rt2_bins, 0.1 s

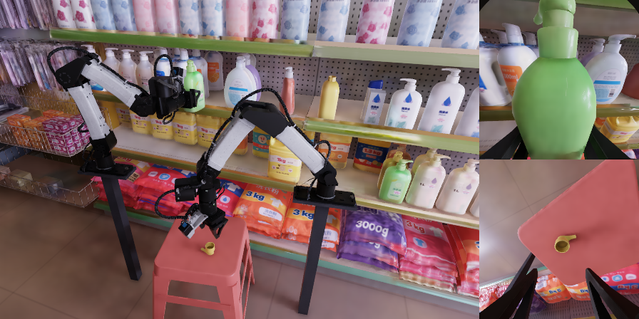R -142 -45 51, -2 -1 -100, 50 86 -2, 70. L 210 121 420, 98 -18 0, -18 -98 4, 61. Camera -844 -299 774, 84 18 -51, 21 -98 0

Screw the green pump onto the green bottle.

0 128 128 127 128 128 128 67 128 128 128 128 128 128 198
